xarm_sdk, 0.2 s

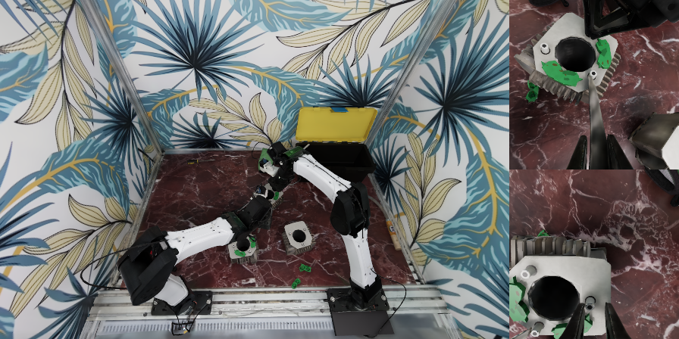R 410 -44 113, 15 15 -98, 69 -73 -1, 19. L 283 11 123, 58 -41 -71, -34 -91 25, 17. Camera -102 69 880, 62 -2 -78, -2 -100 1
right.set_servo_cartesian([409.7, -43.7, 113.0, -179.7, -12.1, 43.3])
right.set_gripper_position(176)
left.set_servo_cartesian([282.8, 10.9, 122.5, 160.7, -41.5, -7.2])
left.set_gripper_position(156)

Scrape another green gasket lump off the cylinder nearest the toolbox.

right.set_servo_cartesian([411.8, -40.9, 104.7, -179.7, -11.5, 43.3])
right.set_gripper_position(180)
left.set_servo_cartesian([282.2, 14.8, 118.8, 161.2, -40.9, -7.0])
left.set_gripper_position(0)
